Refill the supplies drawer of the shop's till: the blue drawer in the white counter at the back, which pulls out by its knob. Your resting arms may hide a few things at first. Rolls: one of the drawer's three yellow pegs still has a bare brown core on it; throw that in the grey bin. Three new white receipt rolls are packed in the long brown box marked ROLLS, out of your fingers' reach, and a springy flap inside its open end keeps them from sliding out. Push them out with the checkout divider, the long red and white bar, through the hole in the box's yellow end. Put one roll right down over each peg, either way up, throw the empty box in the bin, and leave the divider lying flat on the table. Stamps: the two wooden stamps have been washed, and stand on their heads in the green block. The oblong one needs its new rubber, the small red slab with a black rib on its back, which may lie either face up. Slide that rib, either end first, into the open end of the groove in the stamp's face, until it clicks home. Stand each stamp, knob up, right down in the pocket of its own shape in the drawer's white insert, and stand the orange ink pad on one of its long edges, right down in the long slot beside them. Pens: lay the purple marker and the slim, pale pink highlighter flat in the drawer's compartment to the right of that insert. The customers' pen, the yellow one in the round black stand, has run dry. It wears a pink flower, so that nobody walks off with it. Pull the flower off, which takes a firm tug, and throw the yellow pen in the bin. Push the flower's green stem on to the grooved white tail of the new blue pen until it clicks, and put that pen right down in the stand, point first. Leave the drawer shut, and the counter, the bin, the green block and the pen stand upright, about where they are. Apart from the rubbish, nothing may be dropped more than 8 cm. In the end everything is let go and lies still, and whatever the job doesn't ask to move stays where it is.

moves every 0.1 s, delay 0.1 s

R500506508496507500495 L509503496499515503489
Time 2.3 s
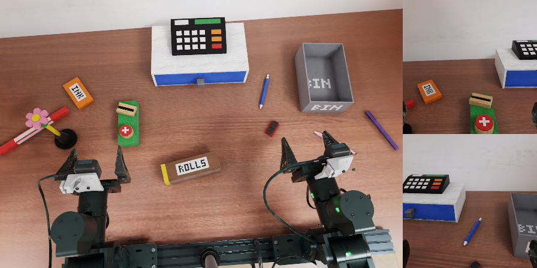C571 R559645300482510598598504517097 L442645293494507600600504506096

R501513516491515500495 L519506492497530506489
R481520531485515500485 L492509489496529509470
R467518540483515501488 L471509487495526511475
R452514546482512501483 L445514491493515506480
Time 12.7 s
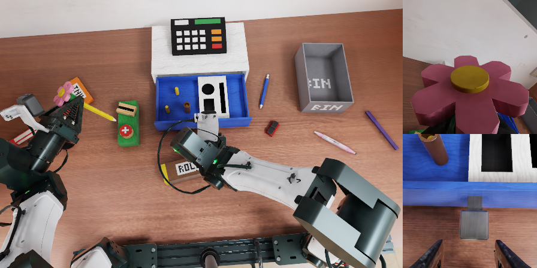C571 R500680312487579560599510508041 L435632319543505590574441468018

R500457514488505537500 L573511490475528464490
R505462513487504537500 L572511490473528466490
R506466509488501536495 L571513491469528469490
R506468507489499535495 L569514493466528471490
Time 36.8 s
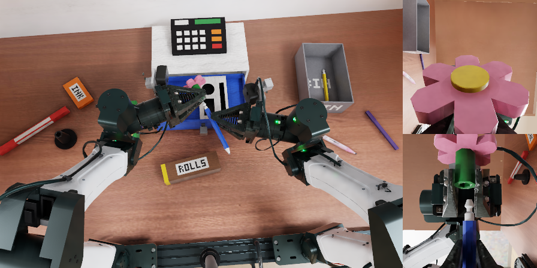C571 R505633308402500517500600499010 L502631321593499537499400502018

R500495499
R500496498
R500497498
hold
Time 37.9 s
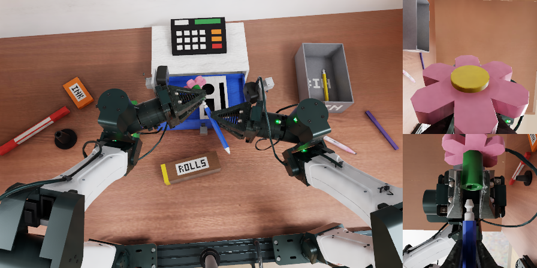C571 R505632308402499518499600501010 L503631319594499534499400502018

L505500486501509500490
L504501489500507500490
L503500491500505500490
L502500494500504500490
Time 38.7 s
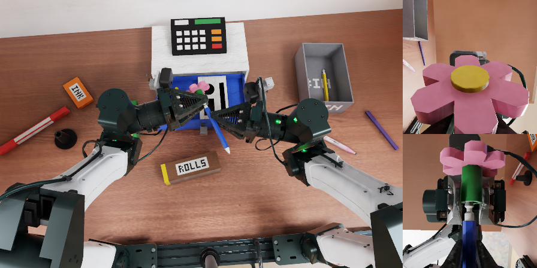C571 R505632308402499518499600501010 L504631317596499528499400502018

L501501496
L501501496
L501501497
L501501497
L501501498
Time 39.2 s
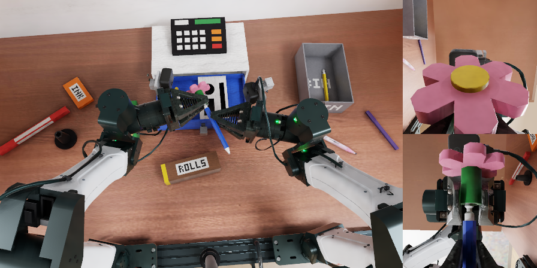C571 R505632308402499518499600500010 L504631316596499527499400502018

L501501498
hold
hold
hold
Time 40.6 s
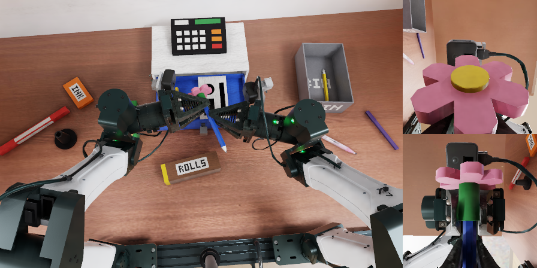C571 R504632309402500521500600499010 L504631314597499523499400502018

R515494551501525501491 L516503452500526500490
R515493552501525501491 L517503450500527500490
R514493552501525501491 L517503449499528501490
R515495551501525501491 L518505448498528501490
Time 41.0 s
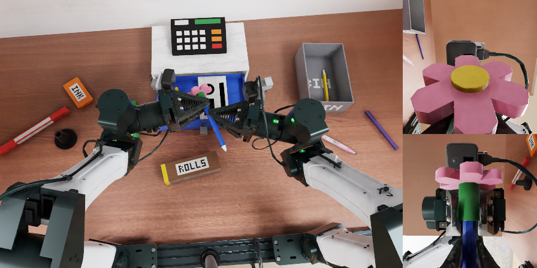C571 R504632309402499521499600500010 L504631315597499523498400500018

R515495551501525501491 L518505448499528501490
R515494551501525501491 L518503448500528501490
R515494551501525501491 L518504448500528501490
R515494551501525501491 L518503448500528501490
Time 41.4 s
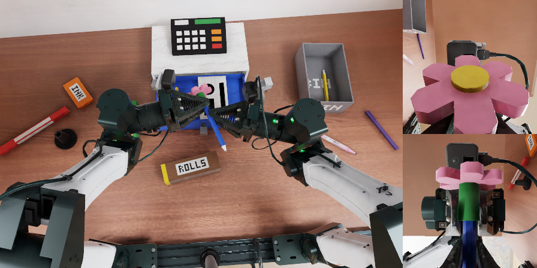C571 R504632310402500521500600499010 L504631315597499524499400502018

R515493551501525501491 L518503448500528501490
R515493550501525501491 L518503447500528501490
R515493550502525501491 L518503447500528500490
R515492550502525501491 L518502447500528500490
R515493550502525501491 L518503447499528501490
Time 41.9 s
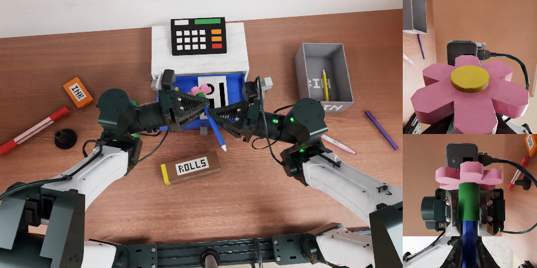C571 R504632310402499521499600500010 L504631315597499524498400501018

R515495550501525501491 L518505447498529501490
R515495550501525501491 L518504447499529501490
R515494549501525501491 L518503447500529501490
R515493549501525501491 L518503447500529501490
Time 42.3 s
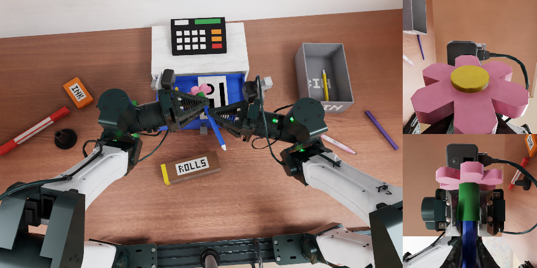C571 R504632310402500521500600499010 L504631315597499524499400501018

R511495538501519501491 L514503458500522501490
R506495527501513501491 L511502469500516500490
R503498515500507500491 L506501483500509500490
R500500502500500500491 L501501496499502500490
R499501500 L500502498499501500490
R499502497499499500491 L499501501499500500490
R501502499499500500514 L499502500
R503502501499501500507 L500501499
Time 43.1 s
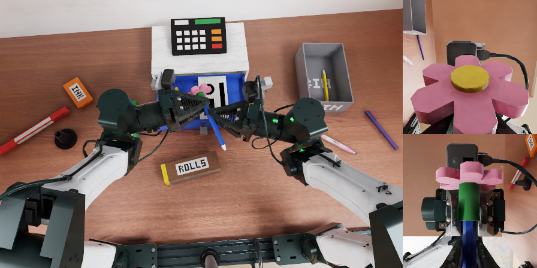C571 R504632310402500521499600499012 L504631315597499524499400501018

R503502502499501500511
R503502501
R509502496499499500500 L499502501
R515502492499498500500 L499501502
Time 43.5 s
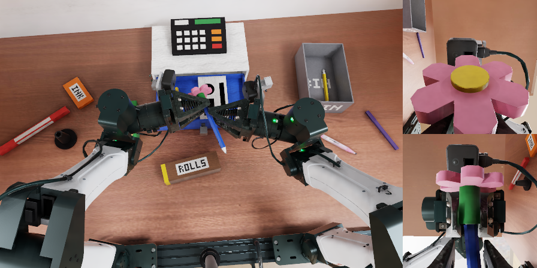C571 R504632310402499522499600500023 L504631314597499523499400501018

R526498496504502498514 L496502500499500500490
R531495499509505496514 L493502498
R515508516510511482508 L479503498509497503490
R496523531508516470500 L465504498518492506490
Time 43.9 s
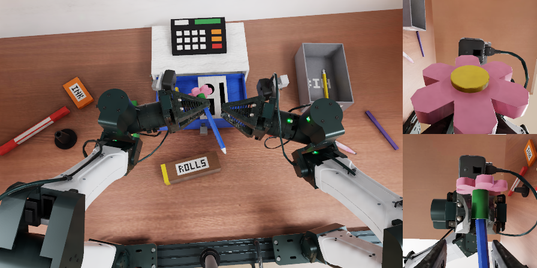C571 R512632310404506528505600498037 L504632314598499522499400502018

R484528542509517462500 L445504500530485511490
R481525547510517459500 L434500499538481515490
R482533547507515458500 L428499499541479519490
R483539545504513457500 L428501499540478522490
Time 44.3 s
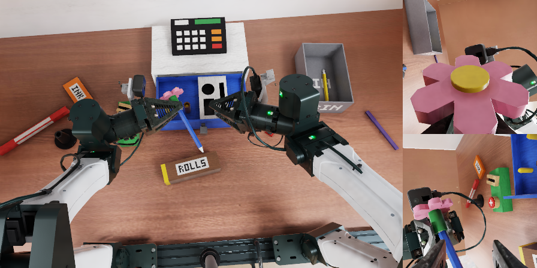C571 R504642319418544536543590490037 L483635315591502542513403477018

R484538542506507457500 L428503499538478525490
R484535539507503457500 L428504499536479528490
R486534537508498456500 L428504498534479530490
R487533535508494456500 L429503498532480532490
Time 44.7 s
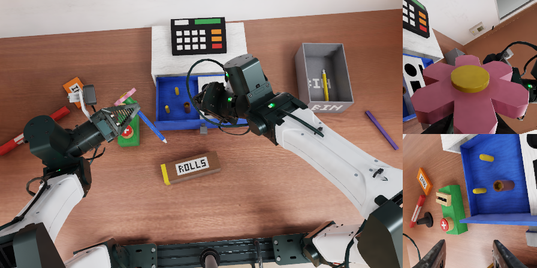C571 R497654327446576536578562488037 L458637316575505566543421457018

R488533533507491457500 L428504498529479534490
R488533531506489458500 L427504498527479536490
R488532526504489462500 L425505500524479538490
R487531521502490467500 L422507502520478539490
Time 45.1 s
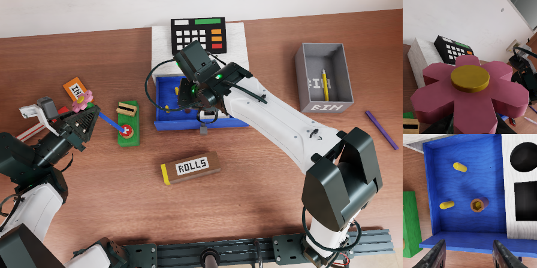C571 R491664334478593531597523499037 L434640316555507583575451455018

R491523514501493479500 L419506504516477539490
R495516509500496489500 L416503505514476540490
R500509505500499494500 L423506504510479535490
R501507505500500496500 L431511502507482529490
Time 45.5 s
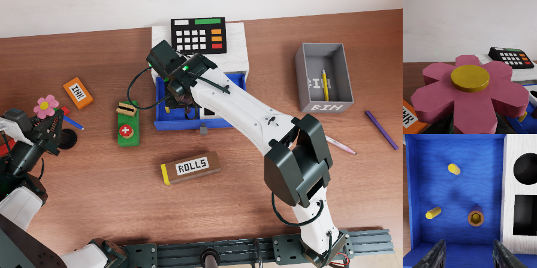C571 R488667336491595530600508505037 L411644317532510594594484470018

R501510504500500496500 L452513500504488519490
R502513502499500496500 L468514498503492510490
R502514502499500496500 L481510499502495506490
R502514501499500496500 L485509498501496504490
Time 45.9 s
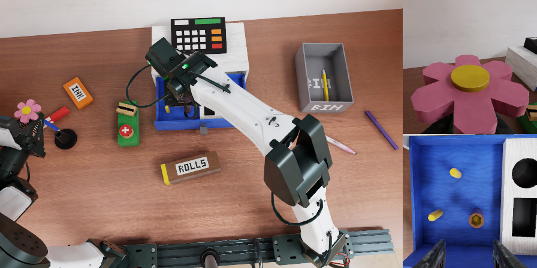C571 R488667337491595531600508505037 L400650317523510597597498477018

R502512501499499497500 L489505498500497503490
R501506500 L490502498501497503490
L492500498501497503490
L492501498500497502490
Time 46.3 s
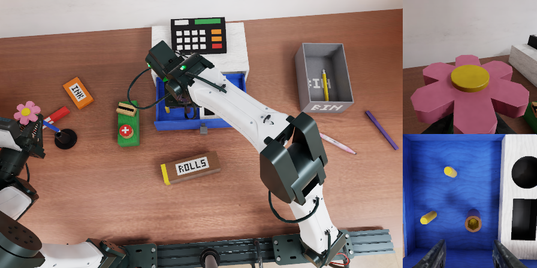C571 R488670337494595530600505505037 L399650317522510597597500478018

L492501498
L492501498
L494501499
L495501500
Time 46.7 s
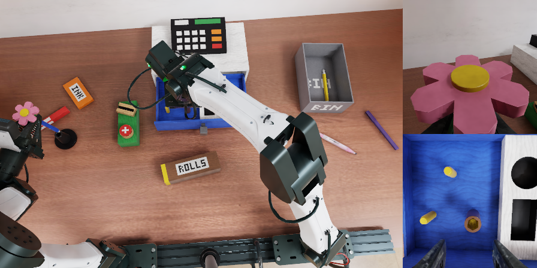C571 R488670337494595530600505506037 L398651316521510597598501479018

L497501500
L498500500
hold
hold
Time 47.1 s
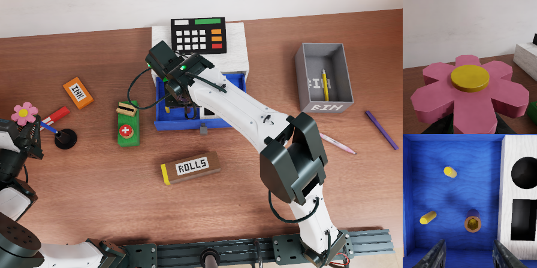C571 R488670337494595530600505506037 L398651316520511597598501480018

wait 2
L498499500
L497499500
L498499500
L499499501
L499498501
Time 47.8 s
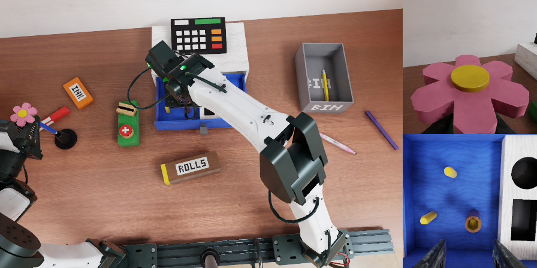C571 R488670337494595530600505506037 L397651316519511598598501481018

L499498501
L500498501
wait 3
L501501501
L501502501500501499490
L501506501499501498490
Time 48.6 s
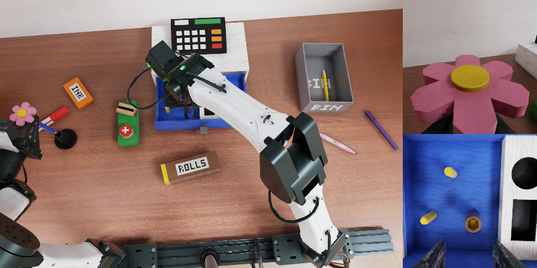C571 R488670337493595530600505506037 L396652316519511598598500481018

L501507500
L501508500499501498490
L501509500499501497490
L501507500
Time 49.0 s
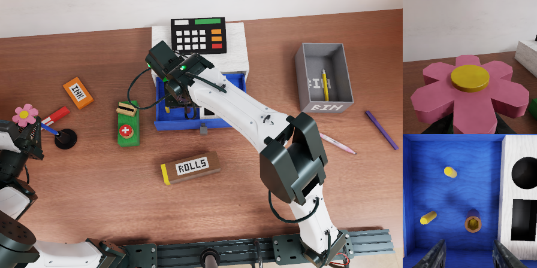C571 R488670337494595530600505506037 L396655316519513597598497481018

L501505500499501498490
L502501500
L502499500
L502499500
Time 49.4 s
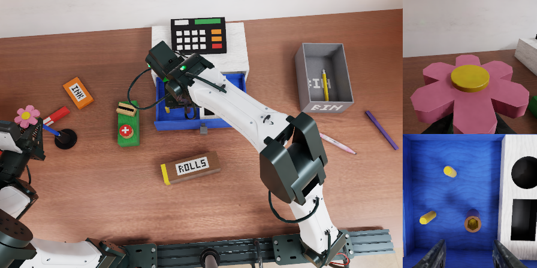C571 R488670337494595530600505506037 L396656317519513597598496481018

L502499500
L502499500
L502499500
L502499500
L502499500
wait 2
L502502501500501501490
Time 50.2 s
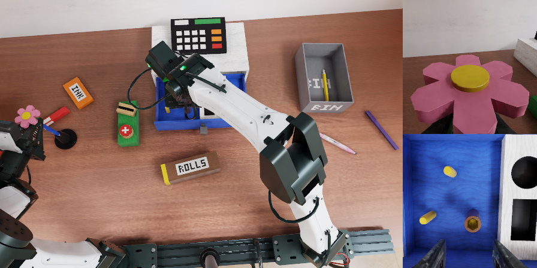C571 R488670337494595530600505506037 L396656317520513597598496480018

L503504502500502502490
L503509502500502503490
L502514502500502503490
L502517502499501502490
L502517502499501501490
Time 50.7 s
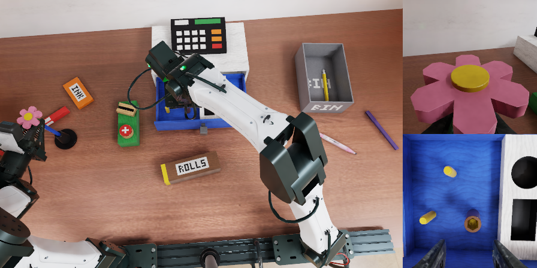C571 R488670337494595530600505506037 L396659317521514597598497479018

L502514502
L503513502
L503508502
L504506501
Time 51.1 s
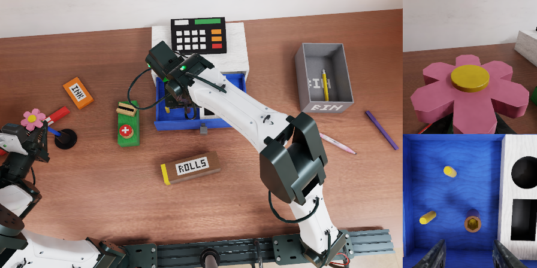C571 R488670337494595530600505506037 L396663317521514597598497479018

L504504501
L504504501
L504504501
L504504501
L503504501
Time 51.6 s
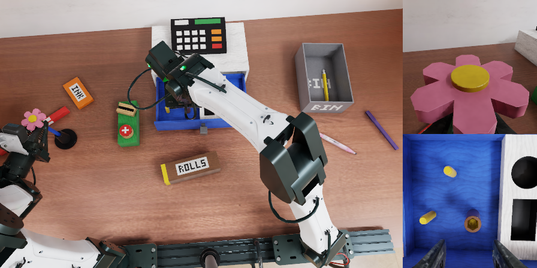C571 R488670337494595530600505506037 L396663317521514597598498479018

L502504500
L501503500
L501502499
L501502499
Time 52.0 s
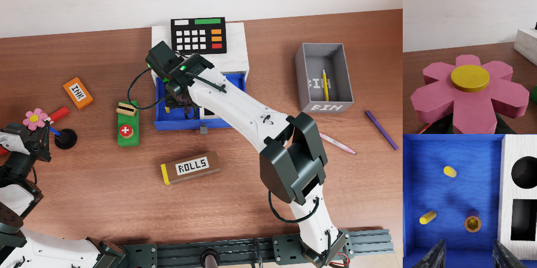C571 R488670337494595530600505506037 L397663317522514597598498478018

hold
L501502499
hold
hold
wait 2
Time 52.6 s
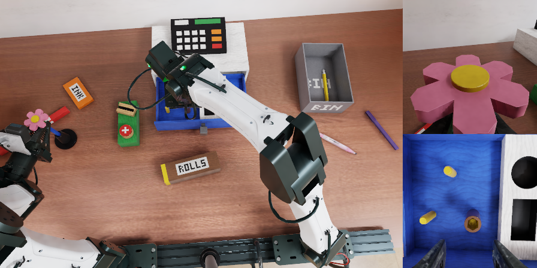C571 R488670337494595530600505506037 L397663317522514597598498478018

hold
R501507503499501500500 L498500499500500500514
R503514505498501499500 L498500499500500499508
R503527506496501498500 L497499498500500500520
R503540507495501497500 L497500498500500500512
R502544507494501496500 L498497491501501501507
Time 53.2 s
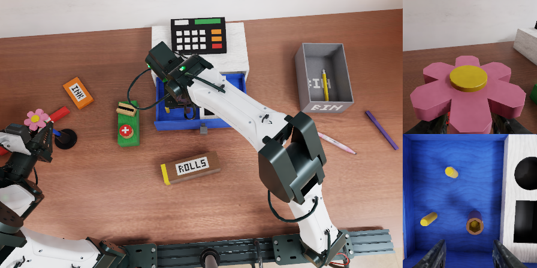C571 R487674337494596528600505506037 L397664317522514597598498478038

R504540506495501496500 L499495485502503503500
R504526507497501498500 L498493472503504505500
R502515508 L496487464505505508500
R503509507 L494480460506505510500
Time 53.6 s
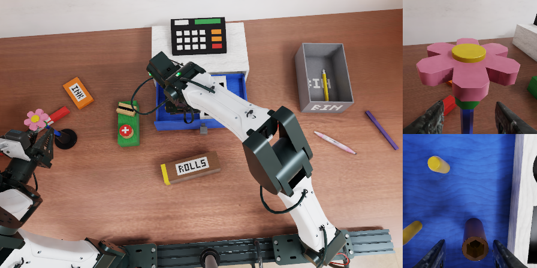C571 R487683338496597525600502505037 L396666310522516596598496479038

R503508506 L493477460506504512500
R504509505 L494479467505503507500
R504509505 L492479475504501504500
R505509505 L492479487505502505500
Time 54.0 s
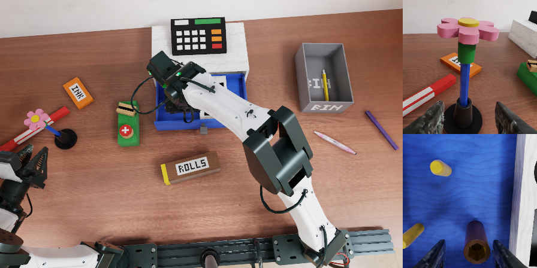C571 R487683338496597525600503505037 L395666299522519596597488480038

R504509505 L491477495507502509500
R503507504 L492477499507502509500
R501503503 L493479499506502507500
R498498502 L494480499505501505500
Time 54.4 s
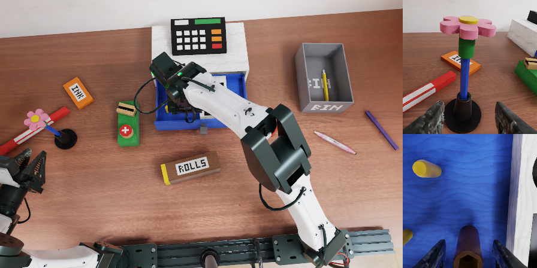C571 R489686338498597523600501504037 L394666298522518596598492479038

R498496503 L494480499505501505500
R498496502 L495483499504501504500
R498497502 L497489500503501502500
R499498501 L499496500
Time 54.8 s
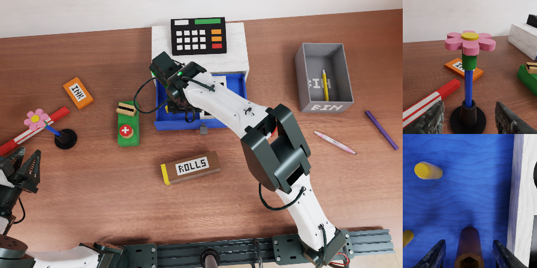C571 R488686339497597524600502505037 L392661297522515596598497478038

R499498501
hold
hold
hold
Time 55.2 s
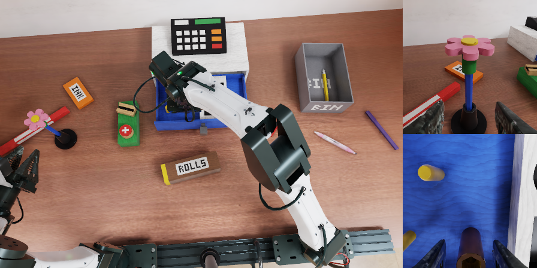C571 R488685339497597524600502505037 L393660297522514596597498478038

hold
R500500500500500500463
R500500500500500500463
R500500500500500500482
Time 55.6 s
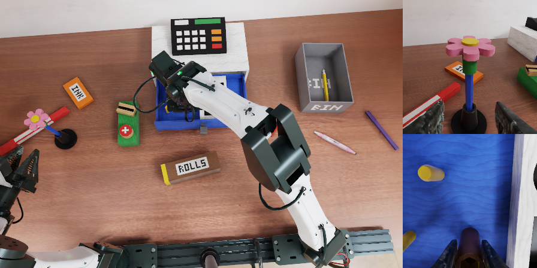C571 R488685339497597524600502505019 L393660297522514596597497478038

R500500500500500500483
R500500500500500500483
R500493500
R500486500501500501490
R500475500503499502490
R500466499504499503490
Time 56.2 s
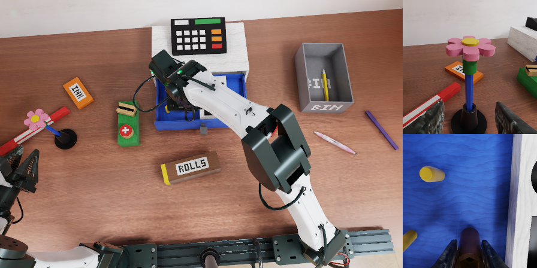C571 R488685339497597524600502505019 L392660297522514596597497478038

R500454499505499504490
R499443500506499505490
R506438501506501505490
R513440502505502504490
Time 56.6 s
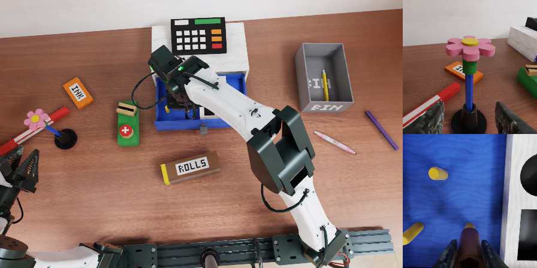C571 R489676339496597525600503505019 L392660297522514596597497478038

R534453504504507503490
R553464506504511503490
R573476503502515501490
R582485501500516499490
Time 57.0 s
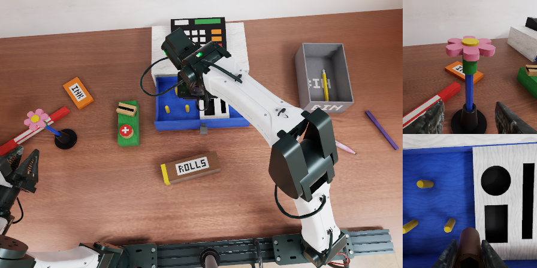C571 R503666341497596528600505495019 L392660297522514596597497478038

R583491499500516499490
R582493498500516499490
R582492497500515499490
R581492497500515499490
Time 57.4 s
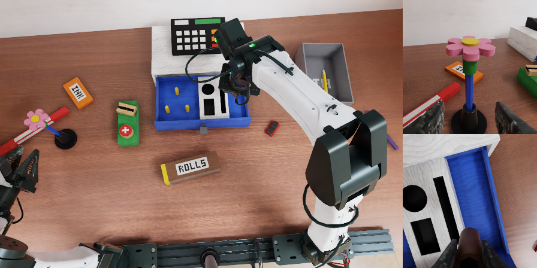C571 R532665343504596527597503474019 L392660297522514596597497478038

R580492497500514499490
R580493496500514499490
R579494496500514499490
R579494496500514499490
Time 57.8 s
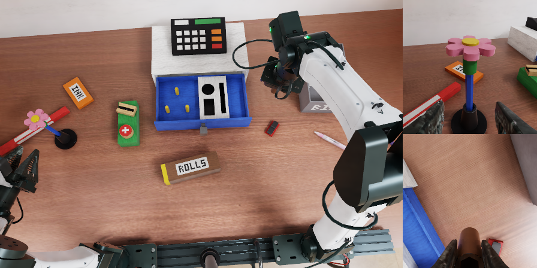C571 R561665345510596524589502455019 L392660297522514596598497478038

R578494496500514500490
R577494496500514500490
R574495497500514500490
R571496501500514500490
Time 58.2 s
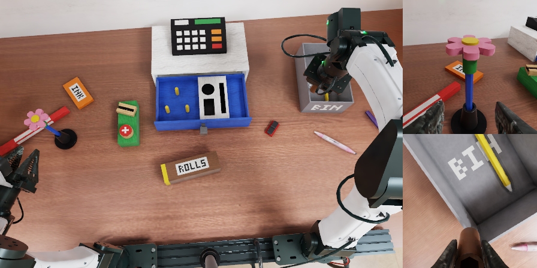C571 R589663345515596522579502438019 L393661297522514596598497478038

R554511502498510500490
R538525500497507500490
R517529499498502501490
R504527498
